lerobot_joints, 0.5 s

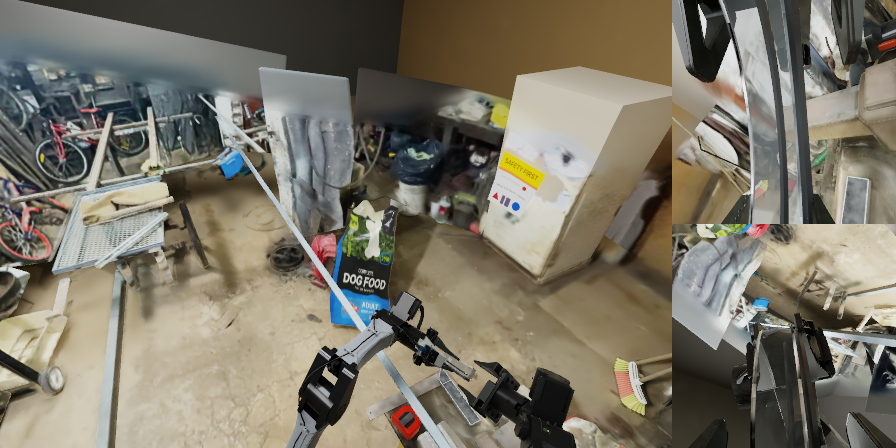R joints 19 125 124 -41 -48 114, 485 70 274, 22 86 -45, -88 -2 -48, 67. L joints 6 127 108 -36 73 93, 516 127 221, 27 -93 -23, -78 -7 -63, 32. Camera -32 -7 1067, 54 57 -62, 73 -69 0
{"right_j1.pos": 18.9, "right_j2.pos": 125.2, "right_j3.pos": 123.9, "right_j4.pos": -41.0, "right_j5.pos": -48.2, "right_j6.pos": 113.7, "right_grip.pos": 73, "left_j1.pos": 6.4, "left_j2.pos": 126.6, "left_j3.pos": 108.3, "left_j4.pos": -35.8, "left_j5.pos": 73.4, "left_j6.pos": 93.1, "left_grip.pos": 35}

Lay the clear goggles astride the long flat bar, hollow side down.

{"right_j1.pos": 18.9, "right_j2.pos": 125.2, "right_j3.pos": 124.0, "right_j4.pos": -41.0, "right_j5.pos": -48.2, "right_j6.pos": 113.8, "right_grip.pos": 27, "left_j1.pos": 6.4, "left_j2.pos": 126.5, "left_j3.pos": 107.6, "left_j4.pos": -34.9, "left_j5.pos": 73.7, "left_j6.pos": 92.3, "left_grip.pos": 27}
